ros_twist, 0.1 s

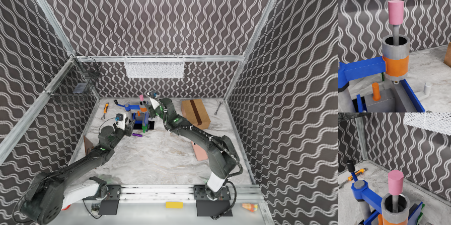R 419 50 302, 74 64 -21, 65 -76 0, 50. L 352 166 225, 92 -36 -14, -37 -93 1, 46. Camera -105 -61 883, 62 0 -79, 0 -100 1

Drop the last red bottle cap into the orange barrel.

finished: true
